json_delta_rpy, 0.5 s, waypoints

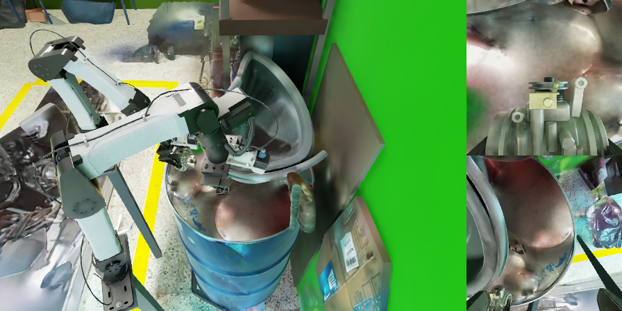R 348 -183 290, 25 -3 -97, -57 -81 -12, 91. L 269 94 73, 37 -26 -89, -56 -83 2, 77. Camera 209 -574 858, 23 60 -77, 93 -36 0

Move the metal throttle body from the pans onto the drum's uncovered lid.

{"right": {"position": {"x": 0.0, "y": 0.0, "z": -0.1}, "rotation": {"roll": 0.0, "pitch": 0.1, "yaw": -0.1}, "grip": 1.00}, "left": {"position": {"x": 10.8, "y": -5.0, "z": -27.6}, "rotation": {"roll": -0.7, "pitch": -1.8, "yaw": 0.5}, "grip": 0.72}}
